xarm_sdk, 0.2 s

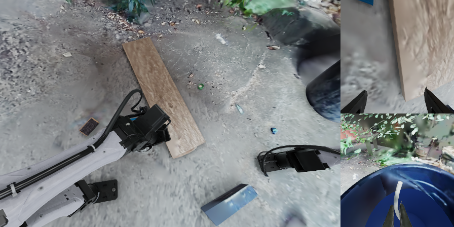R 228 -787 409, 98 0 -20, 0 -100 0, 7. L 163 125 64, 7 -33 -94, 14 -93 33, 77. Camera 60 134 632, 33 -12 -93, -15 -99 8
right.set_servo_cartesian([228.2, -787.4, 409.4, -179.2, -78.4, -1.0])
right.set_gripper_position(61)
left.set_servo_cartesian([162.7, 124.9, 64.3, 160.5, -0.9, 9.1])
left.set_gripper_position(717)

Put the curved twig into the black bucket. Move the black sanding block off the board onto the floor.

right.set_servo_cartesian([225.1, -788.3, 422.5, -175.5, -80.8, -4.1])
right.set_gripper_position(6)
left.set_servo_cartesian([160.6, 107.3, 67.4, 158.8, -0.1, 13.3])
left.set_gripper_position(721)
